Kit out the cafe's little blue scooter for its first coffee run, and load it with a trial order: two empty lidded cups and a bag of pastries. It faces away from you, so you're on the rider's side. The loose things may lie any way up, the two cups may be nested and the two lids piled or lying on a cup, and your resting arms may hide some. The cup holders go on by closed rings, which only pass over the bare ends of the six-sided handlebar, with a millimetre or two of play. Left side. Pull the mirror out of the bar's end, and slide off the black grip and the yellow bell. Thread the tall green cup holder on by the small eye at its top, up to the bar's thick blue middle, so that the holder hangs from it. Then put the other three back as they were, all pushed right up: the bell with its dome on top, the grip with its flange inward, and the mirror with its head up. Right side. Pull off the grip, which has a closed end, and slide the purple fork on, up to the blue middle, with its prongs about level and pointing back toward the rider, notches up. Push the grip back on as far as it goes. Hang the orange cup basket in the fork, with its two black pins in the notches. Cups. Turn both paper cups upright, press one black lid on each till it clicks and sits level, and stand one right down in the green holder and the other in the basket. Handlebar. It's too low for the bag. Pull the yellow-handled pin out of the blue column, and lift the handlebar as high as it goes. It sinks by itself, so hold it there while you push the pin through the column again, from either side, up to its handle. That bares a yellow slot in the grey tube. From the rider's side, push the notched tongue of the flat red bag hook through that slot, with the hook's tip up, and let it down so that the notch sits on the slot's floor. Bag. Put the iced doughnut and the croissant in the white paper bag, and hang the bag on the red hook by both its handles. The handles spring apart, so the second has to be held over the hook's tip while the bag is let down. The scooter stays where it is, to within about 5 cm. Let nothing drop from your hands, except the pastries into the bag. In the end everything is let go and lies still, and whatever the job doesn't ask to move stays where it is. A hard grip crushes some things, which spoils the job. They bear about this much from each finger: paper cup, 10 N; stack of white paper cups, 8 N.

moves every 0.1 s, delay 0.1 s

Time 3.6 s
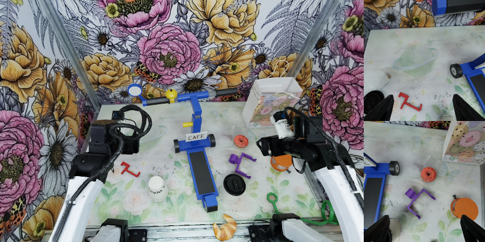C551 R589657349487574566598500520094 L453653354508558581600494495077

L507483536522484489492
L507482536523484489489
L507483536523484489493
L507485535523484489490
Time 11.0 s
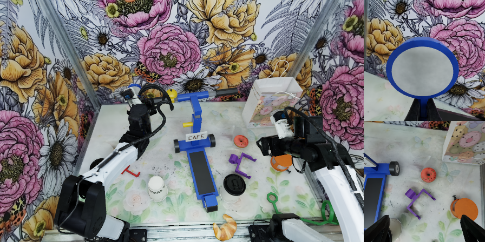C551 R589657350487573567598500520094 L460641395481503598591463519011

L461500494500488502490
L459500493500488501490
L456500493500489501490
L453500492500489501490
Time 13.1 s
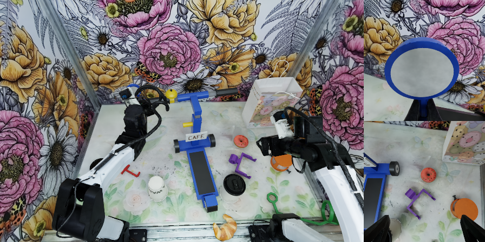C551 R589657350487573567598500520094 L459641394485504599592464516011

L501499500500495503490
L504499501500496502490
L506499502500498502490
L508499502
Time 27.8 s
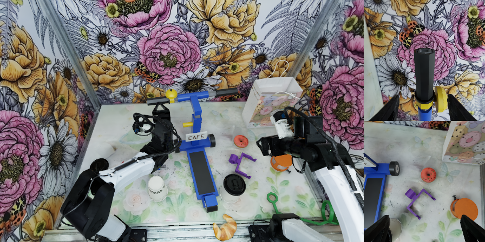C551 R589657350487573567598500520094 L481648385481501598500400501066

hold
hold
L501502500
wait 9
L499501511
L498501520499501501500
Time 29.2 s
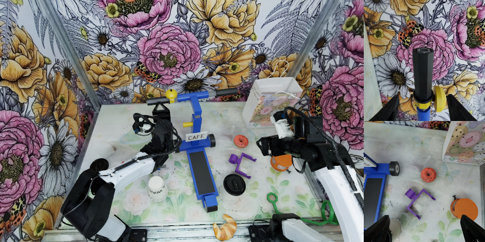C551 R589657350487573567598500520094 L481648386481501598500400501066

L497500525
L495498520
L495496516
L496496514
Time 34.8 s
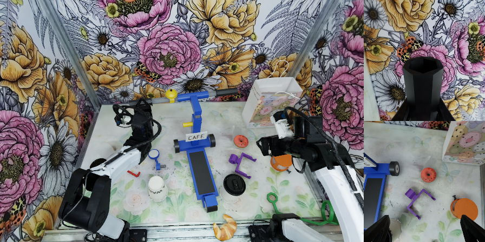C551 R589657350487573567598500520094 L460648395480501598500400501032

L471499495500494500490
L472499495500495500490
L472499494500495499490
L473500494500495499490
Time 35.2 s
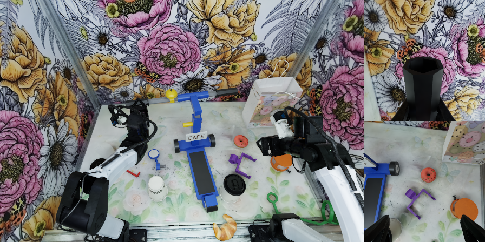C551 R589657350487573567598500520094 L454648395478501598500400501032

L484499494
L497496493
L501493494
L501492494
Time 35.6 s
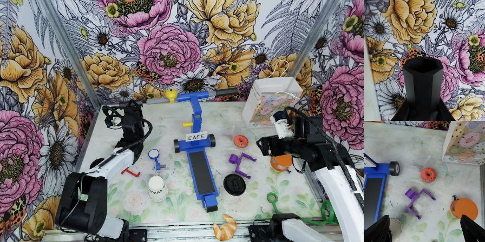C551 R589657350487573567598500520094 L450650395475502597501400502032

L501493494
L501493494
L501493495
L501496497
hold
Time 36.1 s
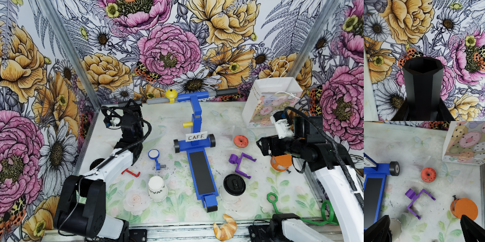C551 R589657350487573567598500520094 L450647393475500597500400500032

L501502500
L501502500
hold
hold
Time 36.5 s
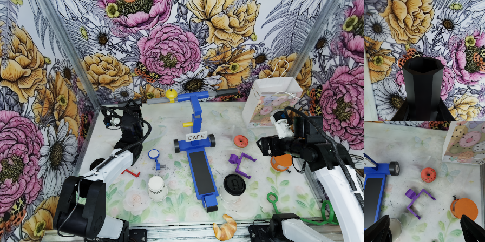C551 R589657350487573567598500520094 L450648393475501597499400501032

hold
L497512500492501500490
L494524499483502499490
L493533499477503497490
L489533499474503496490
L489531500473503496490
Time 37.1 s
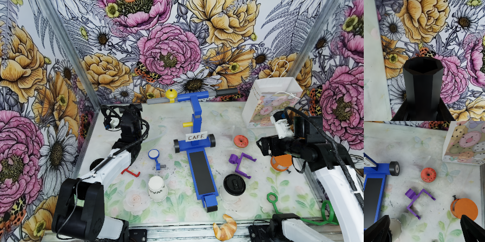C551 R589657350487573567598500520094 L448657392478520595498402520032

L490533499473504496490
L491537498472504496490
L492543498470504496490
L492547498468503497490
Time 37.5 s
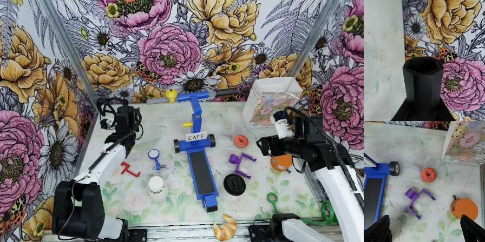C551 R589657350487573567598500520094 L445665392483544588494410543032

L492548497468503497490
L490547495468503497490
L489546493469503496490
L489545492469503497490
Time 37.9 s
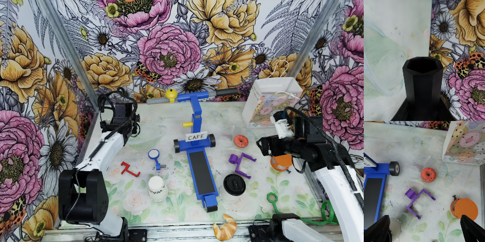C551 R589657350487573567598500520094 L443677391488568573492427567032

L490545491468504497490
L491545491468505497490
L490544489468505497490
L489545487468505498490
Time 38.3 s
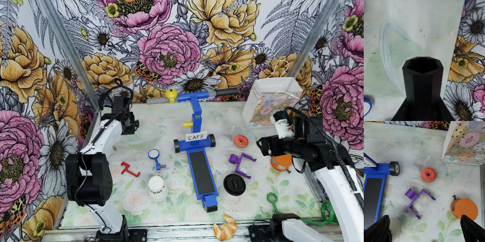C551 R589657350487573567598500520094 L440688391494585552491448585032

L490544485467505498490
L490543484467505498490
L489543482466505497490
L489543480468504497490
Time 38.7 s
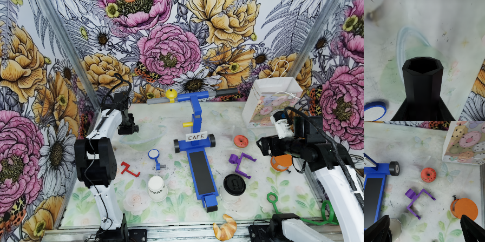C551 R589657350487573567598500520094 L437699391499596527493473596032

L490540478471504498490
L493536477475503498490
L495526479480503499490
L495521483486502500490
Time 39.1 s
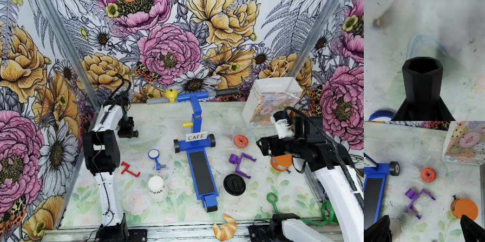C551 R589657350487573567598500520094 L436709390502600508495492600032

L495518485490501500490
L495519487492501500490
L495521488492500500490
L495523489492500501490
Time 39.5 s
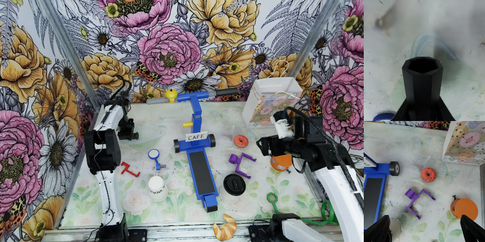C551 R589657350487573567598500520094 L436711389503600506496494600032

L495523490493500501490
L495525489493500501490
L496524489492500501490
L495520490493500501490
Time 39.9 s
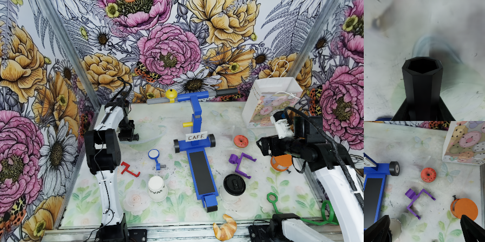C551 R589657350487573567598500520094 L436713388503600505496495600032

L495516491493500501490
L495515490493500501490
L495515489493500501490
L495515489493500501490
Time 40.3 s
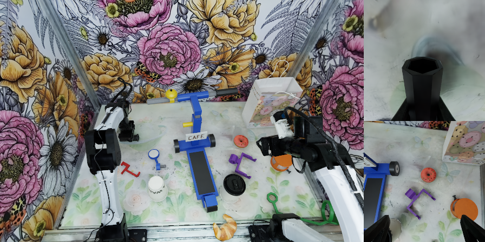C551 R589657350487573567598500520094 L436714389503600505496495600032

L496513490493500501490
L496509491494500501490
L497503493496500501490
L498499496
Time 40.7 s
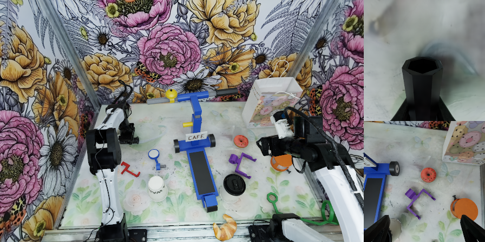C551 R589657350487573567598500520094 L435718387504600501496499600032

L498499497
L498499497
L498499498
hold
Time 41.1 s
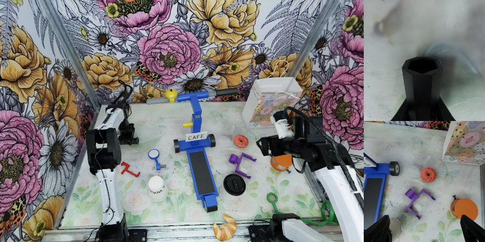C551 R589657350487573567598500520094 L435718386503600499496501600032

hold
L500499502
L500499503
L500499503
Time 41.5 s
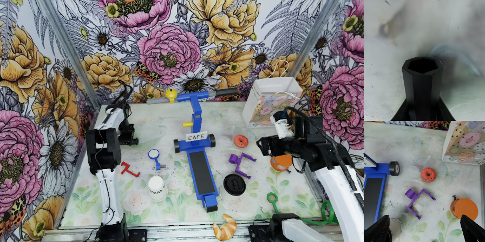C551 R589657350487573567598500520094 L435718385502600498496502600032

L501499503
L501499503
L501499503502500499519
L501499503502500499519
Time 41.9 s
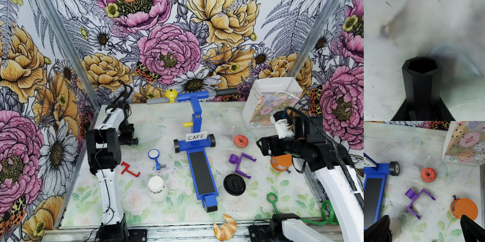C551 R589657350487573567598500520094 L435718385502600498496502600035

L501499503502500500514
L501499503
L502499502
hold
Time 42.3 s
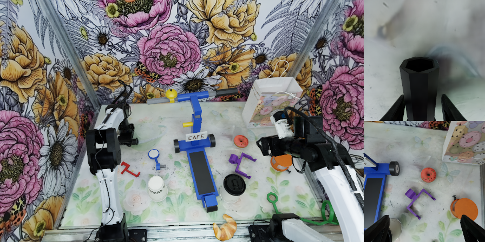C551 R589657350487573567598500520094 L434718386502600499496501600049

L502480500
L502461500501500499500
L507443498504504501500
L513434492507509504500
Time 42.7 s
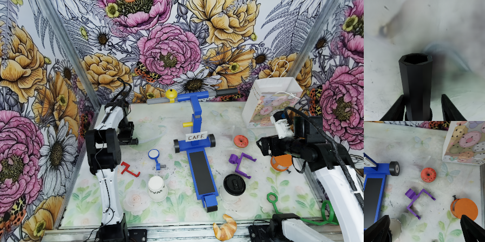C551 R589657350487573567598500520094 L434711388502600502496498600049

L519433483508514508505
L523431482510518511505
L525439480511520513505
L523448480510520514500
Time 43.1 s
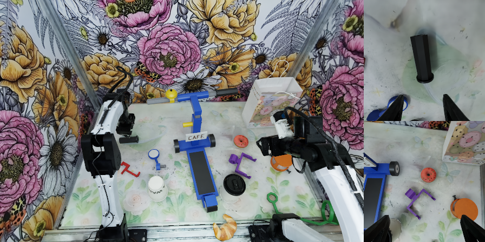C551 R589657350487573567598500520094 L441691385495599514512487598055

L520457481510519515500
L520458486512519515500
L521460488513519516505
L521460490515519515505
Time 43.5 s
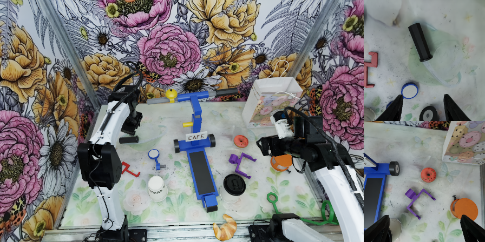C551 R589657350487573567598500520094 L448680379486596523533482593058

L521462492515519515505
L520463494516519515500
L521465497516519516500
L522466497517519516500
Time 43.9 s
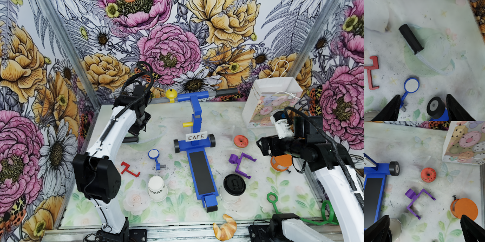C551 R589657350487573567598500520094 L456671376480590538554477581063

L522466499517519515506
L522466500518518515506
L523465503519517515506
L525466504519517515500
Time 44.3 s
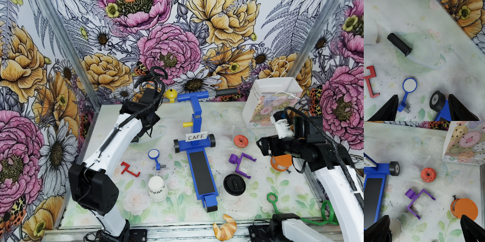C551 R589657350487573567598500520094 L464664375478581554572477565069

L527465507520517515500
L527464508521516514500
L528463510522515514505
L529461511522515514505
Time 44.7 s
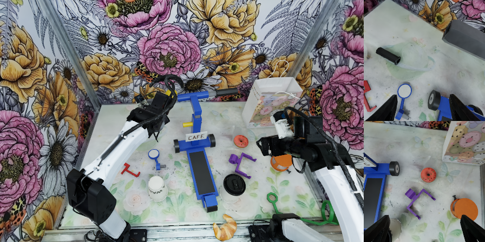C551 R589657350487573567598500520094 L474658376479570568586480547073

L530459513523514515506
L530457514524513515500
L530455516525511515505
L530453518525510515500
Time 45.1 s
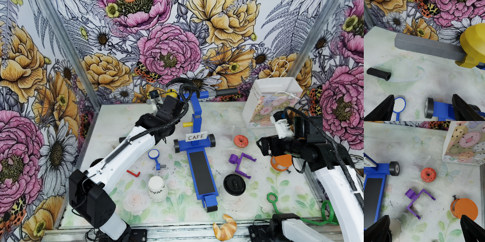C551 R589657350487573567598500520094 L484651380481554582595489529080

L530452522526508515505
L531456525525506516500
L522469520519503512500
L514479512513501507500
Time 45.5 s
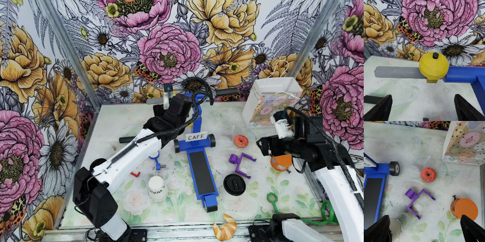C551 R589657350487573567598500520094 L492641387482534592598500519084

L505481505509500502500
L503484502507500499500
L503488500505500499500
L503490500505500498500
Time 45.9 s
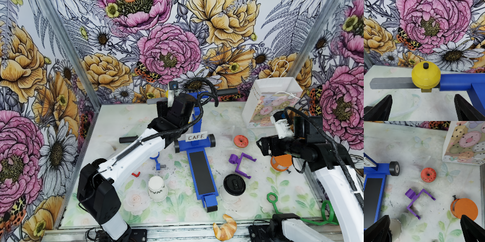C551 R589657350487573567598500520094 L493639388481529594598503519084

L503491499504500498500
L503494499503501498500
L501497499
hold
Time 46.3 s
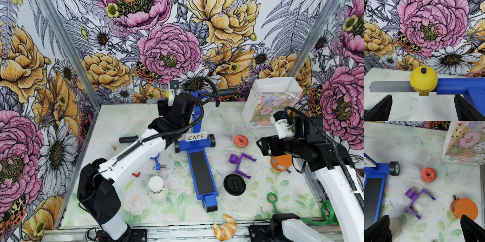C551 R589657350487573567598500520094 L494637388481526595598501519084

L499499498
L499498498
L499497498
L499496499
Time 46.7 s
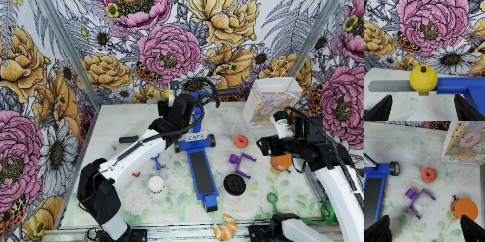C551 R589657350487573567598500520094 L494637388481526595598501519084

L500497499
hold
hold
hold
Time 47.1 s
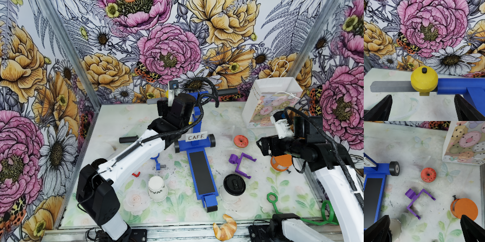C551 R589657350487573567598500520094 L494637388482526595598500519084

hold
L499503510499499501500
L498505519
L498506524
L499509525
L499511523
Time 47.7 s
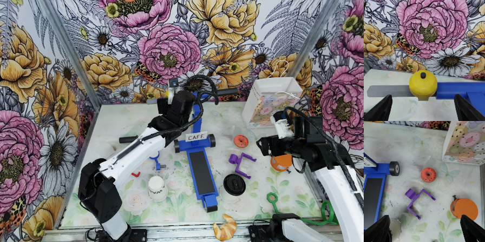C551 R589657350487573567598500520094 L493637392482526595598500519084

L500508520
L500505519
L499504518
L500505518
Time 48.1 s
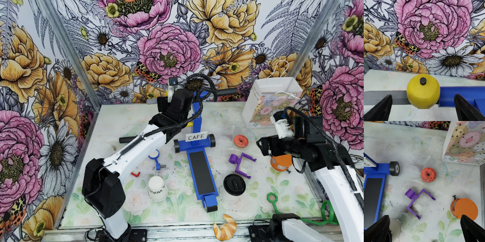C551 R589657350487573567598500520094 L493638395482527595598501519084

L500506518
L500506518
L499505516
L499504513
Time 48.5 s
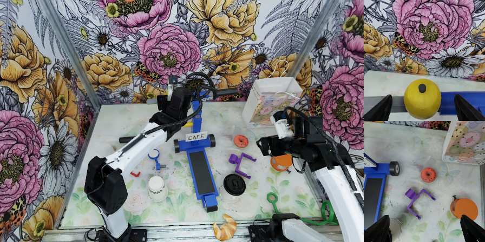C551 R589657350487573567598500520094 L492639398482527595598501518084

L500503510
L501503509
L501503509
L500503508
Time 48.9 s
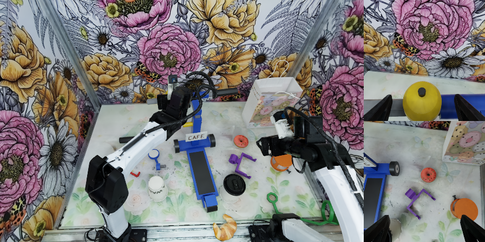C551 R589657350487573567598500520094 L492639399482527595598501518084

L499503505
L499501502
hold
hold
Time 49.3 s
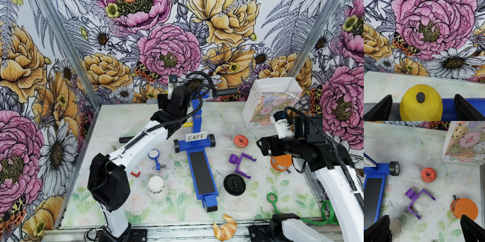C551 R589657350487573567598500520094 L492640400481527594598501519084

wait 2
L499499501
L498498502501499500500
L498498502
L498500502
